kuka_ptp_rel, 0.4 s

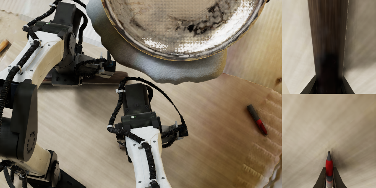R joints 43 95 51 -44 -2 88, 192 26 16, 0 5 -100, -71 -71 -4, 12. L joints 23 95 53 -49 2 81, 242 255 23, 0 -4 -100, -85 -53 2, 34. Camera 76 -63 1058, 21 14 -97, 56 -83 0

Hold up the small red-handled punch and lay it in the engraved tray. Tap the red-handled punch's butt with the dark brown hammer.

R: PTP_REL {A1 0.61, A2 -1.61, A3 1.01, A4 -2.24, A5 0.41, A6 0.71}
R: GRIP(0.0)
L: PTP_REL {A1 0.53, A2 -2.13, A3 3.19, A4 -5.48, A5 0.78, A6 -6.59}
L: GRIP(0.0)
